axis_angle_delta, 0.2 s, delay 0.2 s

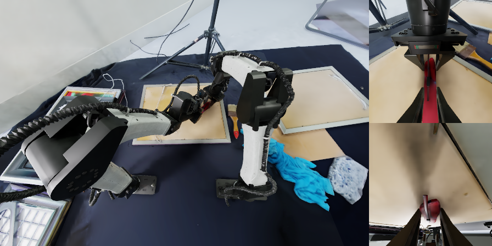R 409 -110 28, -23 23 -94, -70 -71 0, 34. L 360 -62 60, 58 -60 -55, -72 -70 1, 22. Camera 60 -4 543, 41 4 -91, 4 -100 -2

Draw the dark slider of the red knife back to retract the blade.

right gripper: 0.0
left position: 1.6 -0.8 -1.3; rotation: -0.11 -0.16 0.98 0.5; gripper: 2.2
